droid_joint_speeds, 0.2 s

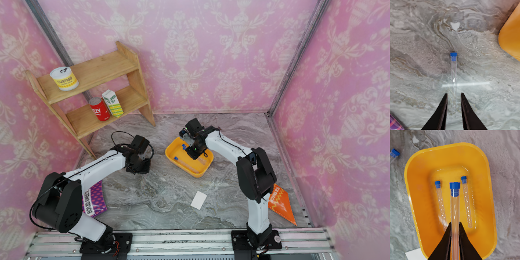R joints 33 111 89 -47 -4 -11, 370 -53 94, 25 25 -94, 71 -71 0, 12. L joints -23 90 59 -45 -5 -19, 299 192 68, 26 -1 -97, -7 -100 0, 23. Camera -115 -55 870, 64 -1 -77, -2 -100 0

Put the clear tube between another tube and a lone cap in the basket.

[0.03, 0.51, 0.22, -0.01, 0.04, -0.16, 1.00, 0.00, 0.00, 0.00, 0.00, 0.00, 0.00, 0.76]
